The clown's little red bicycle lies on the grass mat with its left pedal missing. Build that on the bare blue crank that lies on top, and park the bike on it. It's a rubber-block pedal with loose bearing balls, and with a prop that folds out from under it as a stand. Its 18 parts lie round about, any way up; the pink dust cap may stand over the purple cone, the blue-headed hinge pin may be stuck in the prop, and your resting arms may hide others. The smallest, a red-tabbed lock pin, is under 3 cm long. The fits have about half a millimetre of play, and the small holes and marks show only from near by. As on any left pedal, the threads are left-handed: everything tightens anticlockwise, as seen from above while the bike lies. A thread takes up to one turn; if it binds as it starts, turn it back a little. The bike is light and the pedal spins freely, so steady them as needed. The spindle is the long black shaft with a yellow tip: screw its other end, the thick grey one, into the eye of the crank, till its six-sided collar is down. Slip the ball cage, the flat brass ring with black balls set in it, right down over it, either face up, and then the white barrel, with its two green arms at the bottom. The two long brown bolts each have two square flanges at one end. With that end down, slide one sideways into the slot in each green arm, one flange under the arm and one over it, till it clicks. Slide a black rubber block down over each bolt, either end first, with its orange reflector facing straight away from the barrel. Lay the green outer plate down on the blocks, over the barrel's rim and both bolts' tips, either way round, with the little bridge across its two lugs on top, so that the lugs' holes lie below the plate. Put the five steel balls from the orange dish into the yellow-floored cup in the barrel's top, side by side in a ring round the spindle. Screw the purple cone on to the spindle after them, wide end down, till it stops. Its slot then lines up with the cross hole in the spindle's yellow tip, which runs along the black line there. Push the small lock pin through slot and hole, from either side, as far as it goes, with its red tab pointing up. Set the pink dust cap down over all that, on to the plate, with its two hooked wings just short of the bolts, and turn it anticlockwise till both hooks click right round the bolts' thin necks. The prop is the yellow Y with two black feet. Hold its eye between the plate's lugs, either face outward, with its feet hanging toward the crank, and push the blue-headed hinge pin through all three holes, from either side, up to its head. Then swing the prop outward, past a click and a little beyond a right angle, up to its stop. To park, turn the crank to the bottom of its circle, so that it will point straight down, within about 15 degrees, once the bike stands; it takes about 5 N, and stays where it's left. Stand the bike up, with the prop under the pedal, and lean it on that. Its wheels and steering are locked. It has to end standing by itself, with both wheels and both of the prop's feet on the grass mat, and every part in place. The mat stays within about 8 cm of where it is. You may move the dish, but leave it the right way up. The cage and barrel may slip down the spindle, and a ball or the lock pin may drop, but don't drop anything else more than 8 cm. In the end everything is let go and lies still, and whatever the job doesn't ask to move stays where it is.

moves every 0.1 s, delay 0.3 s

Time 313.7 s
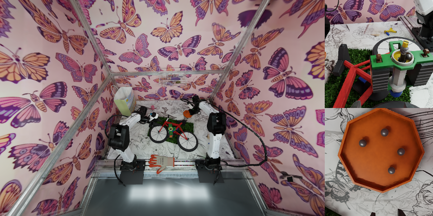C550 R576705397493597521592497540019 L496673351596525486486500401041

R496500505502499502500
R498500503
hold
hold
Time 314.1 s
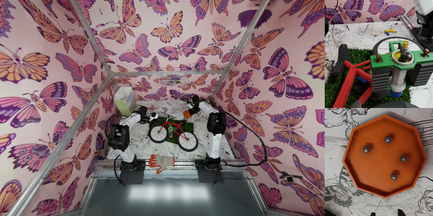C550 R575705399490597523591499541019 L496673351596525486486500401041

hold
hold
R502507505501499500500
R504515511502498501500
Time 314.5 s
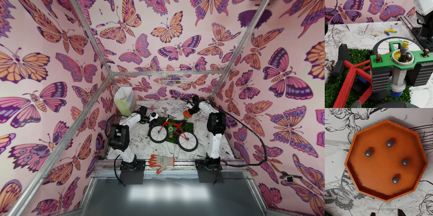C550 R575705400489596524591500542019 L496673351596525486486500401041

R506522512
R506524510
R505520507
R502517504
R501514500
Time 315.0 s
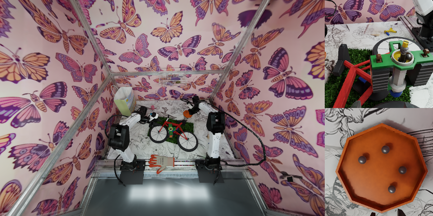C550 R575709402488596525590500543019 L496673351596525486486500401041

R501515498498499501500
R500515496
R500516496
R500515496
